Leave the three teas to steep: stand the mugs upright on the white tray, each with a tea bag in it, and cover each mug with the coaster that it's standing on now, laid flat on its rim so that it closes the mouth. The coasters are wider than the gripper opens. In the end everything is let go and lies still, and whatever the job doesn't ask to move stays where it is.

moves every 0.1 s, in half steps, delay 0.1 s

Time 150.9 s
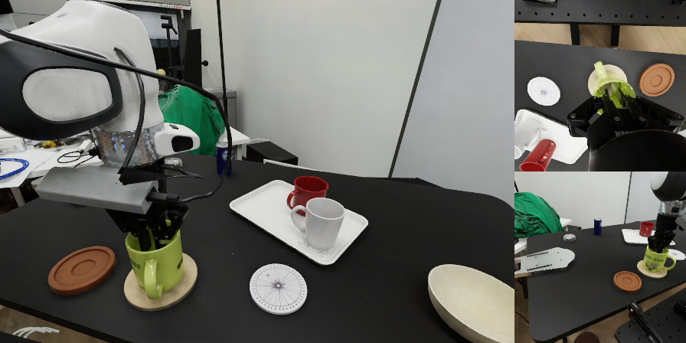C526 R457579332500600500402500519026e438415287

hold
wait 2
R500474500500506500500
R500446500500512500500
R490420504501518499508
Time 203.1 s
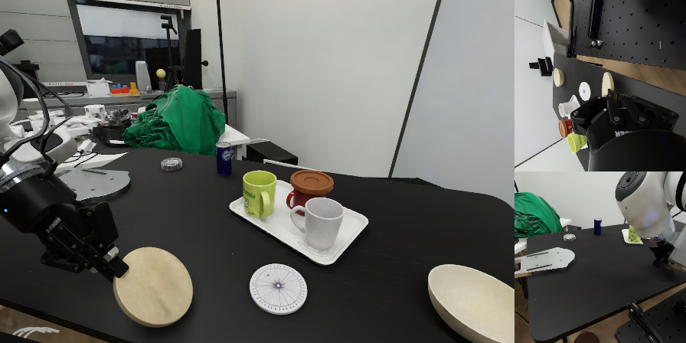C526 R452574315569571483428569497011e419417286

hold
hold
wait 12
R500502503
R499502504
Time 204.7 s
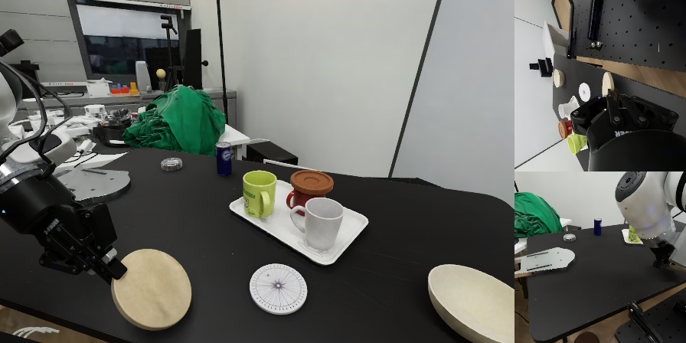C526 R452574314569570482428569497011e419417286

R499502504
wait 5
R509484517504494490490
R518466534505490477490
R532458559508488472490
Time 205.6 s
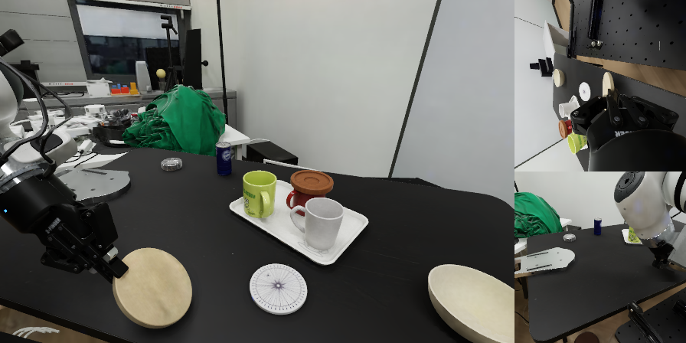C526 R453574315570570482429570496011e418417287

R540456577509486470490
R546460588511486471490
R537472569508490477490
R541476570507492481490
